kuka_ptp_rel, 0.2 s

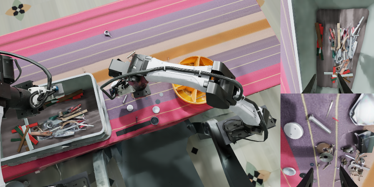R joints 53 139 121 -73 0 -35, 283 -20 39, -1 -1 -100, 100 -4 -1, 42. L joints -10 96 97 -86 9 83, 307 310 217, 8 -17 -98, -100 5 -9, 33. Camera 56 60 908, 24 -9 -97, -34 -94 0

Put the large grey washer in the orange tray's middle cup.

R: PTP_REL {A1 0.05, A2 -0.03, A3 -1.74, A4 1.95, A5 0.00, A6 0.03}
R: GRIP(42.8)
L: PTP_REL {A1 0.00, A2 -0.07, A3 -0.02, A4 0.06, A5 0.06, A6 0.25}
L: GRIP(32.2)
